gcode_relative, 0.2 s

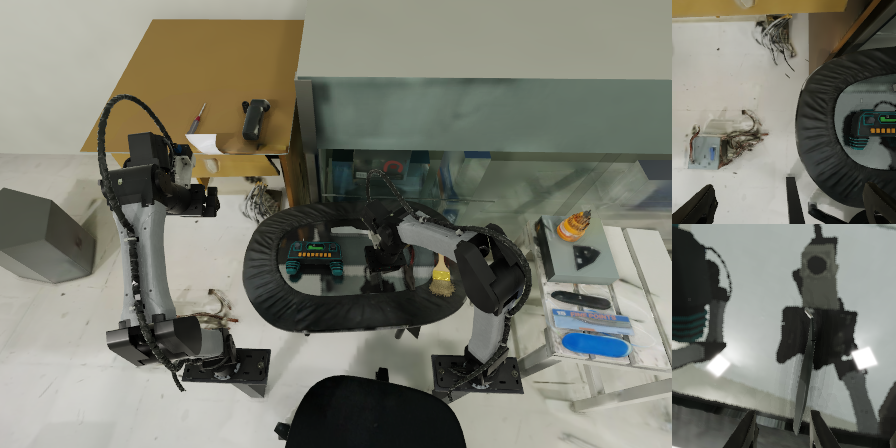R 256 -72 38, -5 16 -99, 21 -96 -16, 33. L 274 353 312, 47 0 -88, 1 -100 1, 93. Camera -191 14 977, 54 3 -84, 4 -100 -2

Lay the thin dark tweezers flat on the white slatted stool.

T1 G91 G1 X-1.1 Y0.4 Z-1.0 A-2.0 B-0.1 C0.2 S34.1
